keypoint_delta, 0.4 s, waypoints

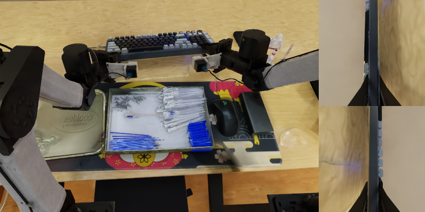R 163 508 498, -61 33 72, -6 -92 38, 19. L -128 506 455, 41 32 85, 6 92 -38, 18. Camera 575, 2 88 47, 100 -2 0

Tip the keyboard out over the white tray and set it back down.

R495380390522438542530462521 L492395421525447508529469488
